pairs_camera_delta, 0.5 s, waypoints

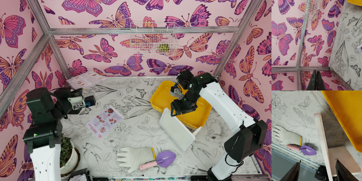R 212 115 792, -22 63 74, 91 -14 39, 59. L -227 1 642, 29 -52 80, 22 85 47, 0. Camera 911, 0 -62 -79

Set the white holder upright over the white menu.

R: position x=-15 y=+0 z=+18 rotation rx=+1.0 ry=-4.6 rz=-13.3 grip=+1 | L: position x=+0 y=+0 z=+0 rotation rx=+0.1 ry=+0.0 rz=+0.0 grip=-1
